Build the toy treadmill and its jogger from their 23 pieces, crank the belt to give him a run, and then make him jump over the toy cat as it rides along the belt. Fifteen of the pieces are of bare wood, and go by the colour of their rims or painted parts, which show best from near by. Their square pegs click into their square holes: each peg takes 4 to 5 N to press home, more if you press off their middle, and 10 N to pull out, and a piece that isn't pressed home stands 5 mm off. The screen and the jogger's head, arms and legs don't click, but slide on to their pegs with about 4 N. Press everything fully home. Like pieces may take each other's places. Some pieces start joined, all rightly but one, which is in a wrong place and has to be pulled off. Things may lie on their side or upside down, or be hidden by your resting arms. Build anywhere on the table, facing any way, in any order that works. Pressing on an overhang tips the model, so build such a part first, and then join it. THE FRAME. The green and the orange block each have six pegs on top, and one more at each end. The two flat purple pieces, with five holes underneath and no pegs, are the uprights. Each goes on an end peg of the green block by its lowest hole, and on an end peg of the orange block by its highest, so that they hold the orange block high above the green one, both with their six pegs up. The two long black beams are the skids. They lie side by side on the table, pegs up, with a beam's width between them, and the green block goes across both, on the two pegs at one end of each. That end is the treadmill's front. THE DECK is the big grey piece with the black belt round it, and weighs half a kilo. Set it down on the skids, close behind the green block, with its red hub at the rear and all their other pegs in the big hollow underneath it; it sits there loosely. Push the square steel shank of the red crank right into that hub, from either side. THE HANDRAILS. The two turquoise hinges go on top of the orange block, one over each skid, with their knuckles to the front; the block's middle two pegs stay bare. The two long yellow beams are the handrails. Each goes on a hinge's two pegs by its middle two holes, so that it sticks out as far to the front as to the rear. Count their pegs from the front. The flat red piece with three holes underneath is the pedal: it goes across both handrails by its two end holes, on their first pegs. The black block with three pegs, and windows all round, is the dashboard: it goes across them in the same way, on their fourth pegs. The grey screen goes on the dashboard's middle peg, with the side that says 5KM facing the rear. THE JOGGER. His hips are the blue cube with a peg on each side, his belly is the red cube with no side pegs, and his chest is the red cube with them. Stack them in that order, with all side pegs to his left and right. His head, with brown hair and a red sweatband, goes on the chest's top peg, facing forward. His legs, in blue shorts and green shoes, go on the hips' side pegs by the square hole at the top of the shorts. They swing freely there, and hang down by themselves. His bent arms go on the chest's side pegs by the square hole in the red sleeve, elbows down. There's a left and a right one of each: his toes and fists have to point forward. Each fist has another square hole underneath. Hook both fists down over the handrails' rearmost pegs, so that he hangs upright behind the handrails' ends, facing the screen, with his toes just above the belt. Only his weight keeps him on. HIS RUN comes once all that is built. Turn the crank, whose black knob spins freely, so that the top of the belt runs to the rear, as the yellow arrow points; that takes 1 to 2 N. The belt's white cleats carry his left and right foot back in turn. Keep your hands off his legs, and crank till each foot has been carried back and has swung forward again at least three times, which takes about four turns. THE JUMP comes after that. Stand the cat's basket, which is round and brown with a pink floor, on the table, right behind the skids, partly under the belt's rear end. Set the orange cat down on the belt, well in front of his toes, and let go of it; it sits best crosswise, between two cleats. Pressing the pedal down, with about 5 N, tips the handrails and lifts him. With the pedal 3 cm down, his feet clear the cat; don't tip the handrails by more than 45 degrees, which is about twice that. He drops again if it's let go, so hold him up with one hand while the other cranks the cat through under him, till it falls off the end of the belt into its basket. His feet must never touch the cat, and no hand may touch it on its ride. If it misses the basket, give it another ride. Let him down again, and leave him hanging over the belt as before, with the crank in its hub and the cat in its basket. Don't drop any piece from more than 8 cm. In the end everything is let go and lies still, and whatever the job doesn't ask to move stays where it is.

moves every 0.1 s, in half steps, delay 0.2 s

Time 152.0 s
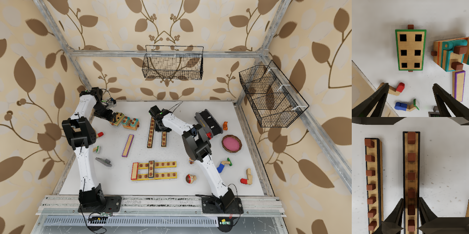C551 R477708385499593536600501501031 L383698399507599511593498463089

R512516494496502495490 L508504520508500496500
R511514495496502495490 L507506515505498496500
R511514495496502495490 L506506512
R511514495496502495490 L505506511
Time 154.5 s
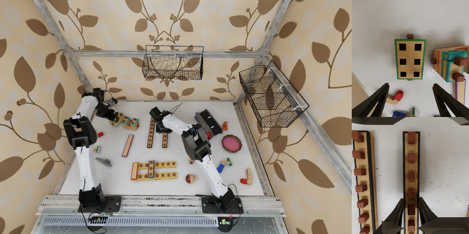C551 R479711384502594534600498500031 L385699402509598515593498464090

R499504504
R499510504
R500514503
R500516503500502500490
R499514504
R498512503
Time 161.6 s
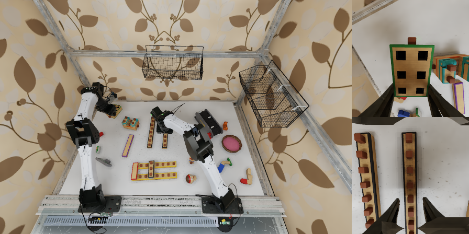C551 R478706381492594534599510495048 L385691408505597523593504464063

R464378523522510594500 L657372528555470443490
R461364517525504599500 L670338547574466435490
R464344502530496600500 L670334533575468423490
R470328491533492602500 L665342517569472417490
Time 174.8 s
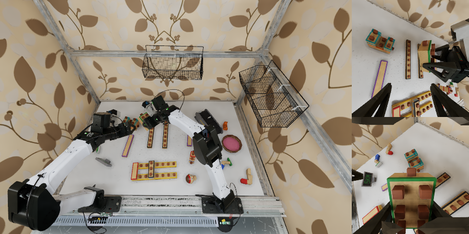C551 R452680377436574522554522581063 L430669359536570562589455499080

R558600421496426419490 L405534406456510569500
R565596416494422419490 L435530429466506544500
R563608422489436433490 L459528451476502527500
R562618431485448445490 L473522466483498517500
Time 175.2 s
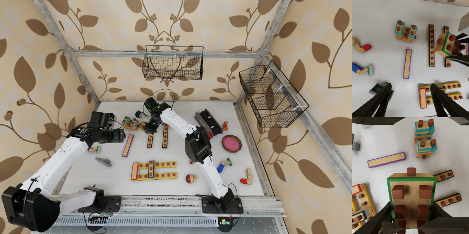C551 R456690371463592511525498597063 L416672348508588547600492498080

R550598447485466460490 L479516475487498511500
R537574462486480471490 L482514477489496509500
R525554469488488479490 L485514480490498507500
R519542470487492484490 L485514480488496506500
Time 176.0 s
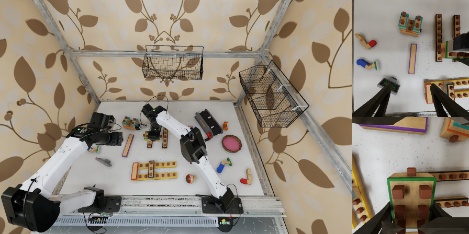C551 R461699366479598505505496600063 L414673346504590544600497497080

R518540468486496485490 L486512482491496506500
R518542468486496485490 L486514482491496506500
R518542468486496485490 L486512482491496506500
R518540468486496485490 L486514482491496506500
R518540468486496485490 L486514482491496506500
R518542468485496487490 L486514482491496506500
R518540468485496487490 L486514482491496506500
R518540468485496487490 L486514482491496506500
R516542467485496487490 L487512484491496506500
R516542467485496487490 L490512486492498504500
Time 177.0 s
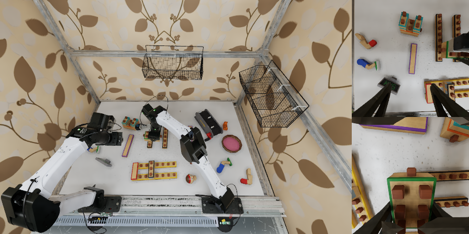C551 R461699366479598505505496600063 L414673346503590544600498498080

R516540467485496487490 L494510488493498503500
R518542468485496487490 L496508492
R516542467485496487490 L497508493
R516542467485496487490 L496506495
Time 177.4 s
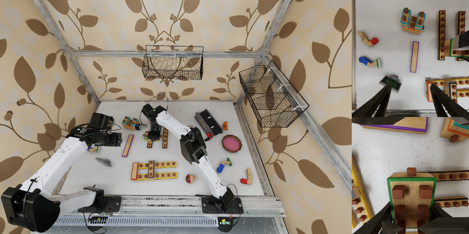C551 R461699366479598505505496600063 L413673345502591542600499499080

R516540467485496487490 L496506495
R518542468485496487490 L498506496
R518540468485496487490 L499506494
R516540467485496487490 L498506496
R516540467485496487490 L498506496
R516540467485496487490 L498506496
R518540468485496487490 L498506496
R518540468485496487490 L498506496
R514538470486496488490 L500506497
R513536472488496489490 L500506497
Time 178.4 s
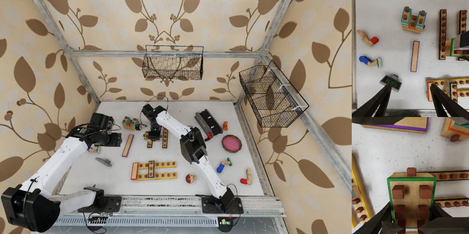C551 R462700366480598504504497600063 L412674344501591542600499499080

R511536474488496489490 L500504497
R511534474490496490490 L501504498
R510530475490496490490 L501504498
R511530478490496490490 L501504498
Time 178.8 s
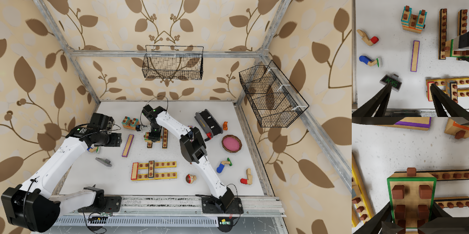C551 R462701365480598503504497600063 L412674344501591541600499499080

R512536469486494488490 L501504498
R518544461484494484490 L501504498
R519550457483492483490 L501504498
R519546460484494484490 L501504498
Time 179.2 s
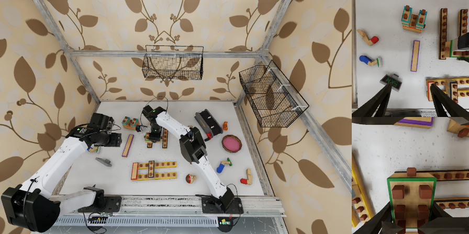C551 R463702365481598502504498600063 L412674344501591541600499499080

R518542464486494485490 L501504498
R518536471486496488490 L501504498
R516530474488496489490
R515530476488496489490
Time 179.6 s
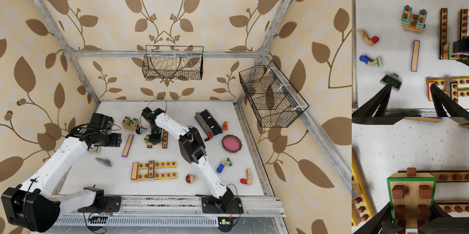C551 R463704363484599500502501600063 L412674344501591541600499499080

R508516489495498494490
R503500502498502499490
hold
R504502498
R509508494
R510510493495500497490
R510510493495500497490
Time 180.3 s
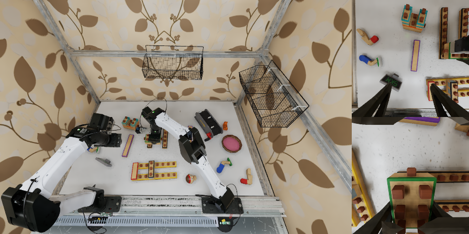C551 R462703363483598501502499600063 L412674344501591541600500499080

R510512493493500495490
R511512491493500495490
R511510491493500495490
R511512491493500495490
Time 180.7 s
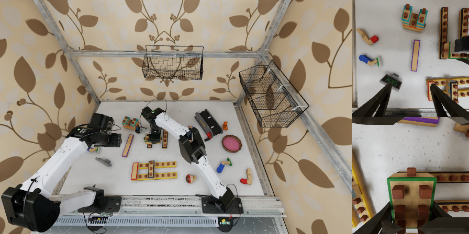C551 R462703363482598501502499600063 L412674344501591541600499499080

R511510491493500495490
R511510491493500495490
R511512491493500495490
R511510491493500495490
R511512491493500495490
R511510491493500495490
R511512491493500495490
R511512491493500495490
R511510491493500495490
R511512491493500495490
R511512491493500495490
R511512491495500494490
R511512491493500495490
R511512491493500495490
R511510491493500495490
R511512491493500495490
R511512491493500495490
R511512491493500495490
R511512491493500495490
R511512491493500495490
R510510490493500495490
R507510490495500497490
R506510492
R505510493
R506510495
R509514491493500495490
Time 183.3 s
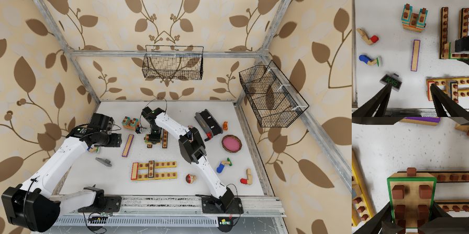C551 R463703363483599501502500600063 L412674344501591541600499499080

R511518488493500493490
R509518487493500493490
R507516490493500495490
R506512495
R506510495
R505508493
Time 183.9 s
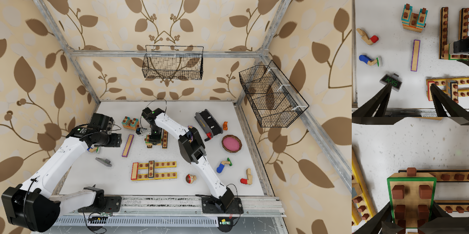C551 R463704362484599499502501600063 L412674344501591541600499499080

R501504498498500499490
R499498502502500501490
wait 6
R500496500
R500496500
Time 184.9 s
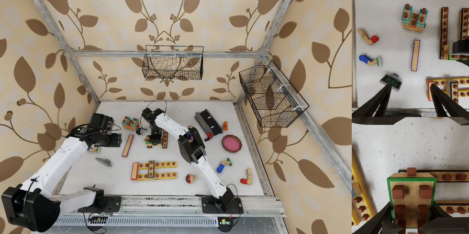C551 R463705362485599499502502600063 L412674344501591541600499499080

R500494500
R499490502
R499490502
R499490502
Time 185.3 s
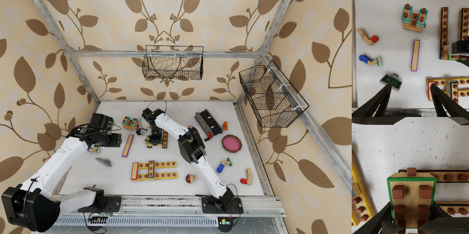C551 R464706362485599498502502600063 L412674344501591541600499499080

R498496503
R498502503
R499508504
R500512503
R499508504
R498502503
R498498503
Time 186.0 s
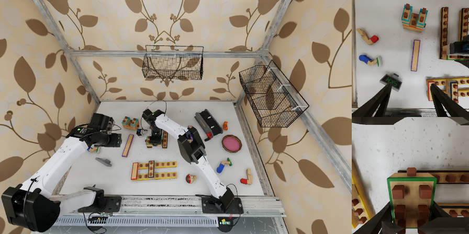C551 R464708362485599498502502600063 L412674344501591541600499499080

hold
R500496500
R500496500
R500496500
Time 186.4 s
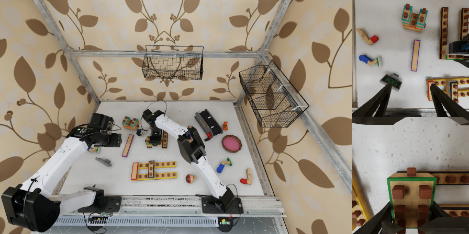C551 R463708362485599499502501600063 L412674344501591541600500499080

R500496500
R500496500
R500496500
R500496500
R500496500
R500496500
R502496501
R502496501
R500496500
R500496500
R500496500
R500496500
R500496500
R500496500
hold
R500496500
hold
hold
R502496501
R502498501
R502500501
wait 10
R500496500
hold
R500496500
R499496502
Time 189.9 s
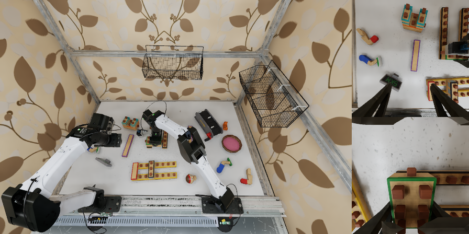C551 R463709362485599499502501600063 L412674344501591541600500499080

R499494502
R499494502
R499494502
R499494502
R499494502
R499494502
R499494502
R499494502
R499494502
R499494502
R499496502
R499496502
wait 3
R500500500
R501502498
hold
R503504500
R503508500
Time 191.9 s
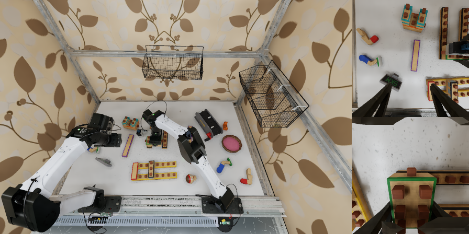C551 R463708362484599499502501600063 L412674344501591541600500499080

R502510497
R503510500
R504510498
R503510500
R504510498
R502510497
R502510497
R501510498
R503510500
R503510500
R501510498
R501510498
R501510498
R501510498
R501510498
R503510500
R503510500
R503510500
R501508498
R501508498
R501508498
R501508498
R500510500
R500510500
R499510502
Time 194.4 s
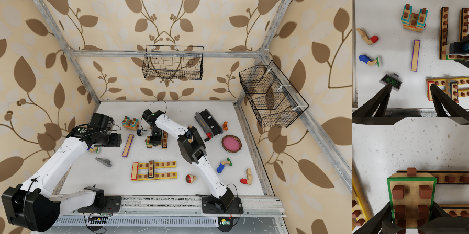C551 R463708362484599499501501600063 L412674344501591541600500499080

R500510500
R500510500
R500510500
R500510500
R502510501
R502510501
R500510500
R500510500
R502510501
R500510500
R500510500
R502510501
R502510501
R500510500
R500510500
R500510500
R500510500
R500510500
R502510501
R502510501
R500510500
R500510500
R502510501
R500510500
R500504500
R500498500
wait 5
R500506500
R501510498
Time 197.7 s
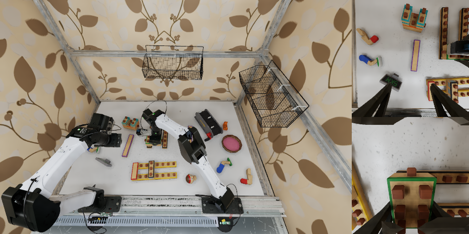C551 R463706363483599500501500600063 L412674344501591541600500499080

R501510498
R501512498
R501512498
R503512500
R501512498
R501512498
R501512498
R501512498
R501512498
R501512498
R501512498
R501512498
R501512498
R501512498
R501512498
R501512498
R501512498
R501510498
R503512500
R503510500
R503508500
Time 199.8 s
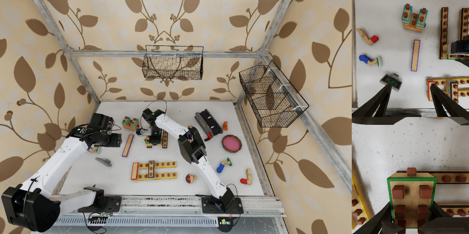C551 R463706363484599500501500600063 L412674344501591541600500499080

R503508500
R503508500
R503508500
R503508500
R504508498
R503508500
R504508498
R503508500
R503508500
R503508500
R503508500
R501508498
R503508500
R503506500
R501504498
R501504498
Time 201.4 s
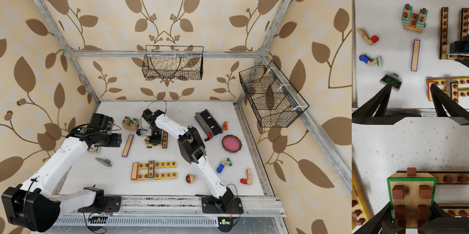C551 R463707362484599499501501600063 L412674344501591541600500499080

R503504500
R503504500
R503504500
R501504498
R503504500
R503504500
R503504500
R503504500
R501506498
R503508500
R503508500
R502506501
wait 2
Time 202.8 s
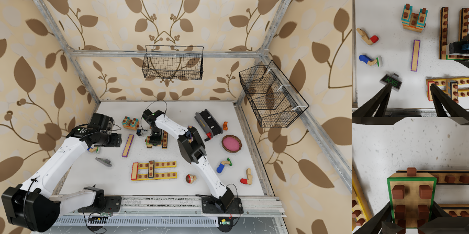C551 R463708362484599499502501600063 L412674344501591541600500499080

hold
R500504500
R500506500
R500506500
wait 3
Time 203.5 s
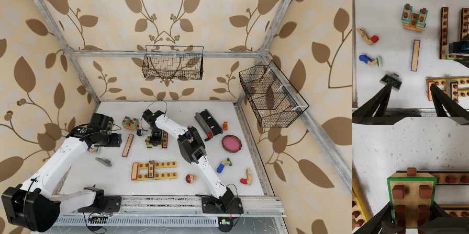C551 R463708362484599499502501600063 L412674344501591541600500499080

R509522491497500493490
R517544483494500488490
R526564474490500483490
R533578467485500480490
R541594460481500474490
